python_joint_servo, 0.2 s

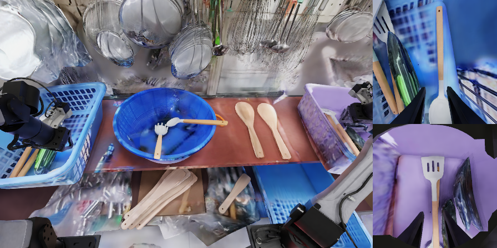R joints -51 134 121 -58 -16 -43, 372 -698 83, 42 -7 -90, -11 -99 2, 40. L joints 12 78 51 -43 4 21, 289 363 81, 34 1 -94, -16 -99 -6, 42. Camera -69 -5 558, 67 -6 -74, -6 -100 3
right.servo_j([-0.897, 2.336, 2.119, -1.010, -0.283, -0.756])
right.gripper.move(0.040)
left.servo_j([0.203, 1.363, 0.892, -0.747, 0.076, 0.359])
left.gripper.move(0.042)

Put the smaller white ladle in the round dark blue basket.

right.servo_j([-0.897, 2.336, 2.109, -1.006, -0.282, -0.757])
left.servo_j([0.209, 1.367, 0.856, -0.800, 0.120, 0.326])
left.gripper.move(0.043)
